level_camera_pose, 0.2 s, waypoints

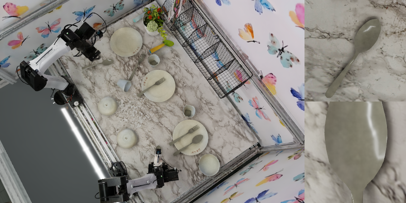R 30 1427 -20, 1 94 35, 100 0 -4, 28. L -327 1256 581, 17 97 16, 71 -1 -70, 89. Camera 1445, 0 97 23, 100 0 0
R508857245501594535600500496028 L418814395517597516571499430089

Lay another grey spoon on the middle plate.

R508858245501594534600500497012 L418814395517597516571499430090
